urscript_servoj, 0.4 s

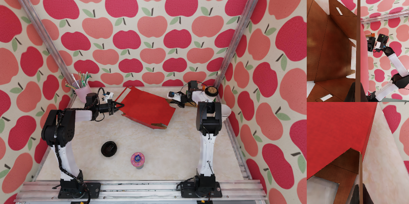R joints -2 132 103 -35 -45 -80, 529 -200 73, 32 70 -63, 94 -15 31, 3. L joints -2 117 64 26 67 -54, 453 128 131, 31 -93 -19, -13 -24 96, 3. Camera -139 -82 861, 65 1 -76, -1 -100 -2
servoj([-0.0273, 2.2991, 1.7941, -0.6153, -0.7931, -1.4020]) # right
rq_move(248) # right
servoj([-0.0425, 2.0376, 1.1196, 0.4469, 1.1644, -0.9462]) # left
rq_move(247) # left

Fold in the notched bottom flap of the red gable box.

servoj([-0.0542, 2.4155, 1.9792, -0.8903, -0.9276, -1.2813]) # right
rq_move(255) # right
servoj([-0.0505, 2.0898, 1.1698, 0.4997, 1.2022, -1.0423]) # left
rq_move(255) # left
